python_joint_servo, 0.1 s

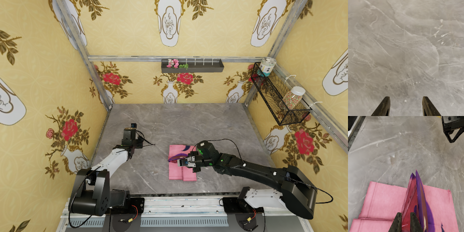R joints 50 73 37 -4 -22 -46, 181 4 124, 17 78 -60, 92 9 38, 11. L joints -7 76 36 -6 -4 -5, 350 284 84, 69 1 -72, 1 -100 -1, 39. Camera -122 50 877, 64 0 -77, -1 -100 0
right.servo_j([0.876, 1.272, 0.654, -0.077, -0.382, -0.804])
right.gripper.move(0.011)
left.servo_j([-0.115, 1.332, 0.630, -0.108, -0.074, -0.087])
left.gripper.move(0.039)

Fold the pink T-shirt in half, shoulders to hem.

right.servo_j([0.953, 1.167, 0.541, 0.144, -0.299, -0.804])
right.gripper.move(0.000)
left.gripper.move(0.040)
